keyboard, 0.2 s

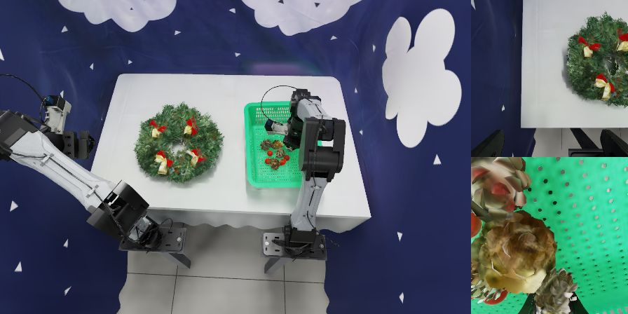R 219 930 529, 0 100 -3, 39 2 92, 25. L -424 647 376, 4 83 55, 100 -1 -5, 92. Camera 953, 0 89 46, 100 -1 0

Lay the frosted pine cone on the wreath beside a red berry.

R> r19 w7 i2 x25
